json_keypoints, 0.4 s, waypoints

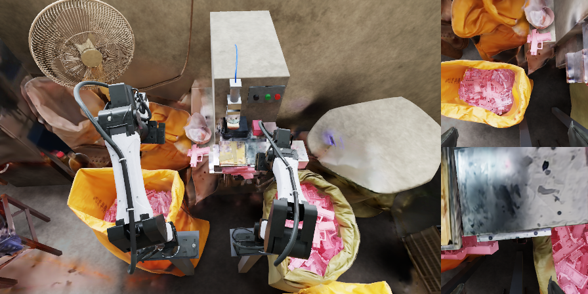R 273 -205 62, 42 4 -91, -11 -99 -9, 63. L 279 212 275, 49 1 -87, -2 -100 -3, 92. Camera -176 1 888, 55 -3 -84, -5 -100 1
{"right": {"points": [223.4, -209.7, 170.8, 278.1, -164.0, 65.7, 268.9, -246.6, 58.1]}, "left": {"points": [220.4, 210.3, 379.4, 277.8, 155.8, 273.3, 280.4, 267.5, 276.1]}}

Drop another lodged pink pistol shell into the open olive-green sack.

{"right": {"points": [199.5, -108.5, 153.4, 263.3, -83.7, 46.3, 256.5, -166.7, 55.8]}, "left": {"points": [220.3, 210.3, 379.5, 277.8, 155.7, 273.4, 280.4, 267.4, 276.3]}}
